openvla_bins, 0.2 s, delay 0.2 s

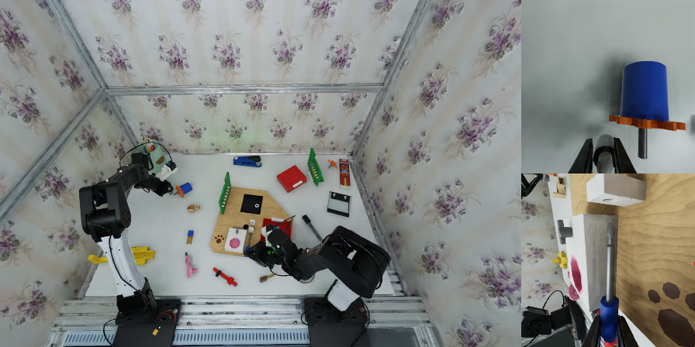R -46 302 847, -80 15 58, 54 60 59, 14. L -417 69 1031, 27 27 92, 82 43 -37, 19. Camera 887, 0 -64 -77

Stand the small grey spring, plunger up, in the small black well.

128 128 128 128 128 128 0 162 126 102 128 143 145 0
